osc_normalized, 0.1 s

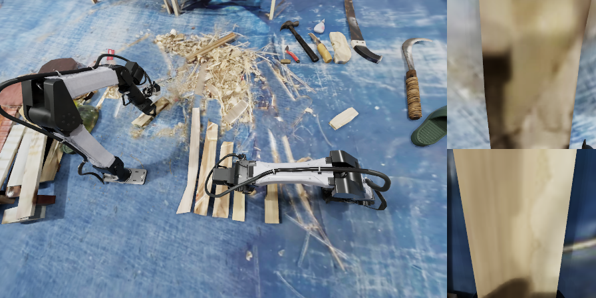R 1 -41 13, -1 -1 -100, 2 -100 1, 45. L 333 444 41, 2 0 -100, -54 -84 -1, 74. Camera -80 -6 716, 32 7 -94, 9 -100 -4

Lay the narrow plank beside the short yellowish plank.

[-0.001, -0.003, -0.010, 0.000, 0.000, 0.000, 1.00, 0.004, -0.001, -0.003, 0.001, -0.006, -0.002, -0.64]
